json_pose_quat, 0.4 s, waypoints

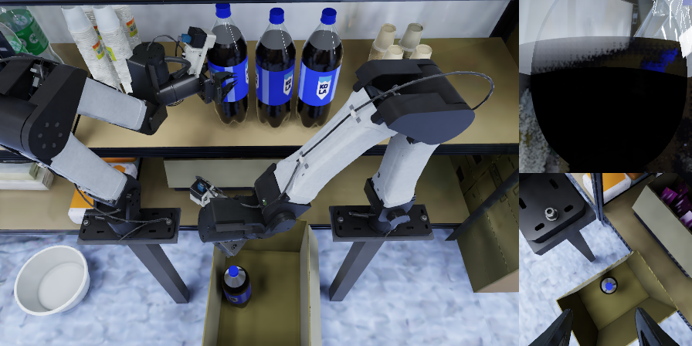R -15 69 625, 32 47 -82, 82 -58 -2, 59. L 299 53 781, 57 -81 -10, -82 -58 0, 76. Camera -336 -18 1331, 54 1 -84, -1 -100 -1
{"right": {"position": [-0.015, 0.069, 0.625], "rotation": [0.145, -0.848, -0.436, -0.263], "gripper": 0.059}, "left": {"position": [0.299, 0.053, 0.781], "rotation": [0.310, 0.658, -0.341, 0.596], "gripper": 0.076}}

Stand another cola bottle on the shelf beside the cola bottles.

{"right": {"position": [-0.047, 0.041, 0.501], "rotation": [0.125, -0.865, -0.397, -0.282], "gripper": 0.060}, "left": {"position": [0.301, 0.048, 0.770], "rotation": [0.320, 0.662, -0.347, 0.582], "gripper": 0.037}}
